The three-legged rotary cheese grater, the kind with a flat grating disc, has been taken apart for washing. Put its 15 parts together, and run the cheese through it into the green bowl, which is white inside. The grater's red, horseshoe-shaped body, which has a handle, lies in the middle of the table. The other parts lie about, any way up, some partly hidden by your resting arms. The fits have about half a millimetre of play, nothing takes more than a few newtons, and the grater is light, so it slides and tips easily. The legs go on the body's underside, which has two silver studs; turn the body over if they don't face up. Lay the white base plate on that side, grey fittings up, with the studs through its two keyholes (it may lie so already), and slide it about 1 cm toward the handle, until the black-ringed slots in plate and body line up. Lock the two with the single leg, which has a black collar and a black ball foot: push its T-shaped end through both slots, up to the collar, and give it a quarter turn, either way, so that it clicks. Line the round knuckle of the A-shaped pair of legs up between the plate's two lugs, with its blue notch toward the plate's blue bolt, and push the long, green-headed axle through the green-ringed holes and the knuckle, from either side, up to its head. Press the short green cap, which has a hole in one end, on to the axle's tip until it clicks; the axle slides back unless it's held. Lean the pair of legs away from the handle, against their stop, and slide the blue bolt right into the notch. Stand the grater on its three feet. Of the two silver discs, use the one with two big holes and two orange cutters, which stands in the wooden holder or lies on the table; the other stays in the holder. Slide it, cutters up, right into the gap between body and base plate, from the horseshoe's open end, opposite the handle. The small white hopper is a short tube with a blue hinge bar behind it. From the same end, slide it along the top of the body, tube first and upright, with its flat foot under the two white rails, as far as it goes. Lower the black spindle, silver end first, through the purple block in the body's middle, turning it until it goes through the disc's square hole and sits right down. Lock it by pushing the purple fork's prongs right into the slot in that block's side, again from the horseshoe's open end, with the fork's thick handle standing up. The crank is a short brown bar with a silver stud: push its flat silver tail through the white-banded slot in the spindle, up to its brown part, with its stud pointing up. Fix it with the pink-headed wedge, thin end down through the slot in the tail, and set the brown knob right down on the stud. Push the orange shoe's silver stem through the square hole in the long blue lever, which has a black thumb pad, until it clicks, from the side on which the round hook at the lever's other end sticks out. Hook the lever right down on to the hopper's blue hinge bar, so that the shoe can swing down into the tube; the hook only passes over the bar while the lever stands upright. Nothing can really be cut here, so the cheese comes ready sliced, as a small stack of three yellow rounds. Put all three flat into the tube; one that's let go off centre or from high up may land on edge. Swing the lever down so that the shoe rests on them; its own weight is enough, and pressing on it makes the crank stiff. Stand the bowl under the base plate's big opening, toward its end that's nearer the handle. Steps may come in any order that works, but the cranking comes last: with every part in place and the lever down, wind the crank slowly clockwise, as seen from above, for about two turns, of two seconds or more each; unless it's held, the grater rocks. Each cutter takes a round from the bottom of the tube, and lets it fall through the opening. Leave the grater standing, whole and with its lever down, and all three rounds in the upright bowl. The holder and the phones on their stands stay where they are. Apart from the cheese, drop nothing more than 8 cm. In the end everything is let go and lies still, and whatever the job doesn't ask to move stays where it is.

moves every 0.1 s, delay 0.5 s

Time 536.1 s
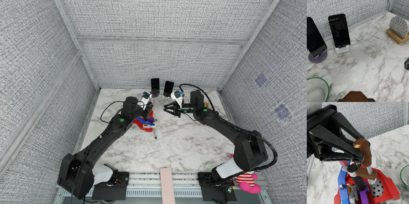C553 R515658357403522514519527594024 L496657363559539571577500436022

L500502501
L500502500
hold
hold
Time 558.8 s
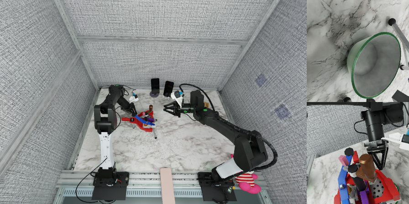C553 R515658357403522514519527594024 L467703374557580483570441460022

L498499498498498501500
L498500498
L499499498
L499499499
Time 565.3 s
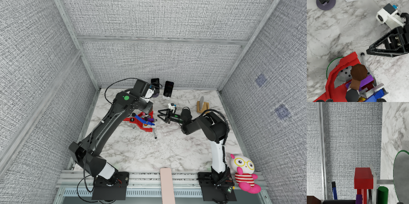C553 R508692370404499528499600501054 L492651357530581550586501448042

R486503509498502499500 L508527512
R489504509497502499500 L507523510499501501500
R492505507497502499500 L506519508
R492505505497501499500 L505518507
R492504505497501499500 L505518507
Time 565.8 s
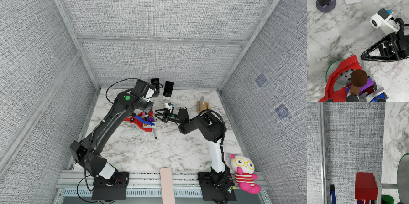C553 R501691370404497527498600503054 L493654359530581551586501448042

R492503505497501499500 L505519506
R491503505 L505520506
R492503505 L504520505
R495504504 L503517504
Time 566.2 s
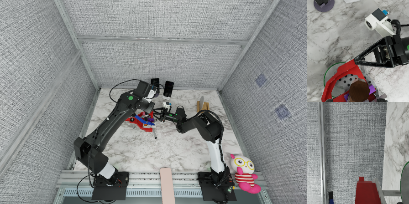C553 R498691372404497528498600503054 L494657361530581551586501448042

R498504503 L502515502
R500504503 L502513501
R500503502 L501513501
R500503502 L501514500497501501500
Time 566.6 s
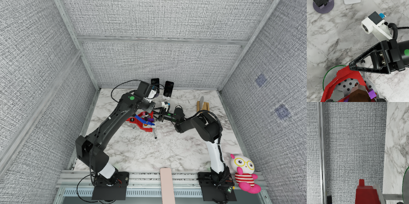C553 R495691373404497529498600502054 L495659363530580551586501448042

R500503502 L501514500497501501500
R500502502 L501512500
L501507500
L501502500
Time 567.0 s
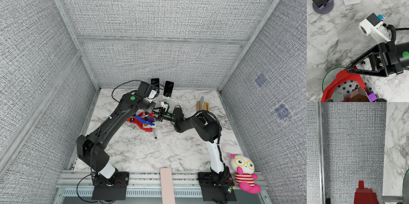C553 R495691373404498529498600502054 L496659364530580551586501448042

hold
hold
hold
hold
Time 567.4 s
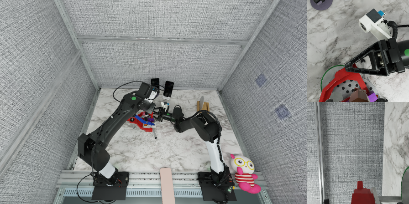C553 R495692373404499529499600500054 L496663364529582549585501448042

hold
R500499500501500500460 L499500500500500500460
R500499500501500500460 L499500500500500500460
R500499500501500500465 L499500500500500500478
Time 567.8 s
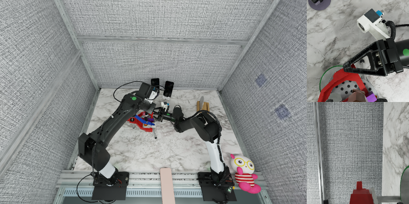C553 R495692373404499529499600500054 L496663364530582549585500447042

R500499500500500500474 L500500499500500500478
R500499499501500500473 L500500499500500500478
R500499499501500500473
hold
hold
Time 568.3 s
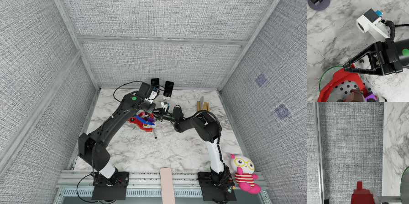C553 R495692373404499529499600500028 L496663364530582549585500447023

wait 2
L502500494
L505500489
L506501481
L507501475
L502501470
L497501469498498500490
L489501471498497500490
L483502473498497501490
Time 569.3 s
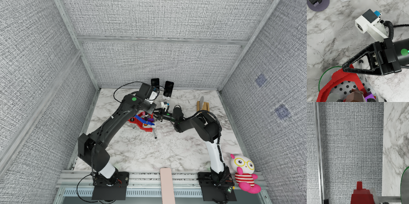C553 R495692373404499529499600500028 L498663362531581550584501446023

L476502479498496501490
L472502482498496502490
L469502488498496502490
L466502492498497502490
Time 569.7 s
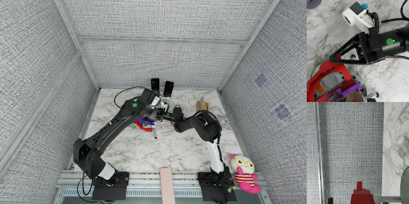C553 R495692373404499529499600500028 L499663353533581549583501444023

L465502499498498502490
L465502505499499503490
L470502514499499504490
L475502519500500503490
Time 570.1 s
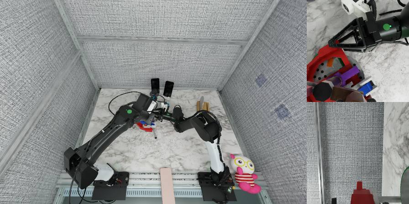C553 R495692373404499529499600500028 L494663347533580550584500445023

L483501524
L490500527
L498500529
L503500529
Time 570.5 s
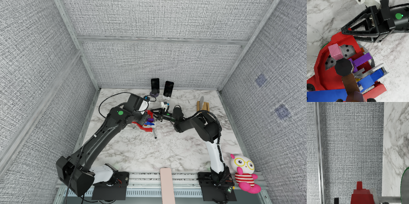C553 R495692373405499530499600500028 L484663347532581549585498447023

L511500526
L517500524
L521500519
L524500517
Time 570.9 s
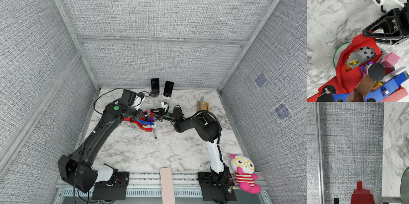C553 R495692373405499530499600500028 L478663355530581550586500449023

L527500510
L529500505
L528501498
L527501493
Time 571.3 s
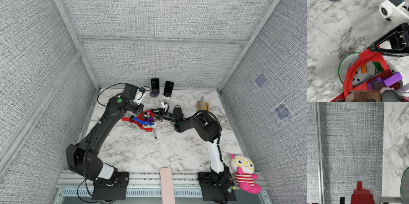C553 R495692373405499530499600500028 L481663363530581550585501448023

L523501486498498500490
L520501482498497500490
L514502478497497501490
L508502474498496500490
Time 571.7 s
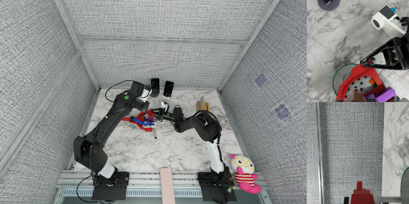C553 R495692373405499530499600501028 L490663366531581550584502446023

L500501471498496500490
L495501468498497500490
L488502471497496500490
L483501474498496501490
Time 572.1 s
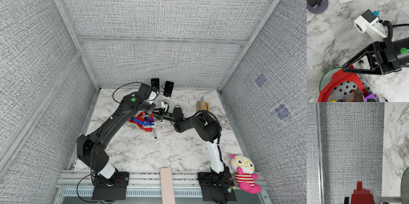C553 R495692373405499530499600501028 L498663362531581550583502445023

L476501479498496501490
L471502482498496502490
L468502488498497502490
L466502493498497502490
